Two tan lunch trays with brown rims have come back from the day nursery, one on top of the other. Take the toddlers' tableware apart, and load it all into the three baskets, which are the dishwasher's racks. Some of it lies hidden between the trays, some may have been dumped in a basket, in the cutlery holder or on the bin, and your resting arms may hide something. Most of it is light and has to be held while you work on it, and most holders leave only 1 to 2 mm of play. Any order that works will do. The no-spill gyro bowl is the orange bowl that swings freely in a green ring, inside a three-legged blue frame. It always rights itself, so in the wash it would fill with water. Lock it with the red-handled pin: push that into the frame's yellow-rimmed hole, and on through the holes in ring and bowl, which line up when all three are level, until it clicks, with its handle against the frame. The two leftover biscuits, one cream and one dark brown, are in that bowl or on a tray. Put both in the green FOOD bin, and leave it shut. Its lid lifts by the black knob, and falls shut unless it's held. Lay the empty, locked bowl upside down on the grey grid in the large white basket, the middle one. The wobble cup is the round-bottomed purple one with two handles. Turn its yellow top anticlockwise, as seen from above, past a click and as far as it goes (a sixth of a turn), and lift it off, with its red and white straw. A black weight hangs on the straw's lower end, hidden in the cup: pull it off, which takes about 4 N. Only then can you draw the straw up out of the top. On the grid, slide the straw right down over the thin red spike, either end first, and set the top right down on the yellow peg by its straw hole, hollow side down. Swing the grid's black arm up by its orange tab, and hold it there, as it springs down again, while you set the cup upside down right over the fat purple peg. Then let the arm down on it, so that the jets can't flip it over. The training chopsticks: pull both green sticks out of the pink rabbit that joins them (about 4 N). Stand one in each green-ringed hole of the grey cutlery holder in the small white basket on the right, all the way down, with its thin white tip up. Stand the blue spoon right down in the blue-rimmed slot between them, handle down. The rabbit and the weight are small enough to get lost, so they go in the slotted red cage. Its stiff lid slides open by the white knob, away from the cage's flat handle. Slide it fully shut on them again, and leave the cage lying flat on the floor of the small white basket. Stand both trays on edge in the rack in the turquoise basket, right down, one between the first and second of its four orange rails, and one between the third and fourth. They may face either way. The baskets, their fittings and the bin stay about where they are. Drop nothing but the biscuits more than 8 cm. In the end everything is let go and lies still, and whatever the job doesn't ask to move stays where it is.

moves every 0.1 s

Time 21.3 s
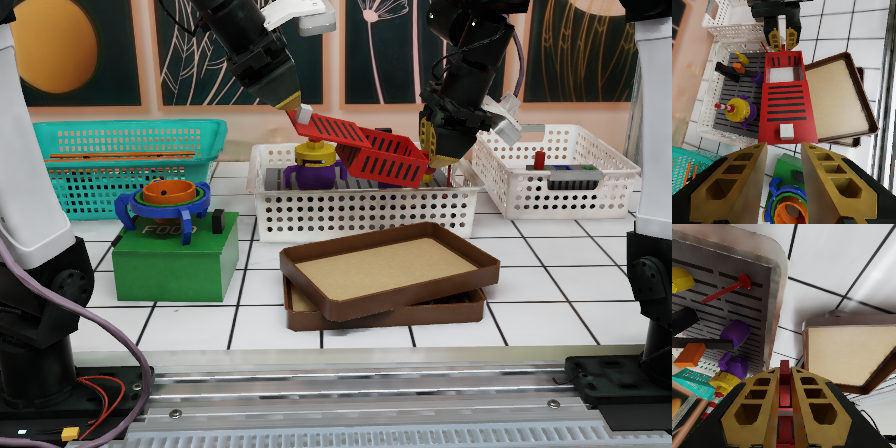C520 R532565480468594510528520406009 L487539462550580533523525406030

R501500498 L503498498498498496500
R501499498 L503501500498499498500
R500498499 L502501501
R500497499 L501501501
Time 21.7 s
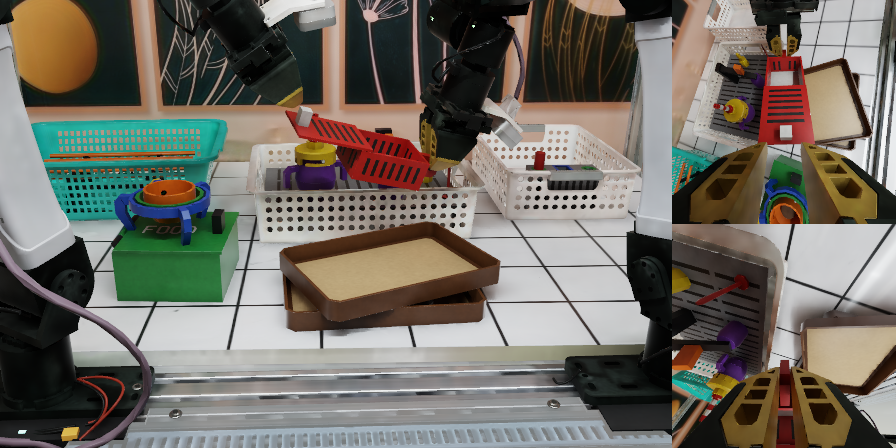C520 R532566480468594510528519406009 L487538461552579532525522406030

R500497500 L501501502
R500497500 L501502502
R500497500 L501501502
R500498500 L501501502
L501501502
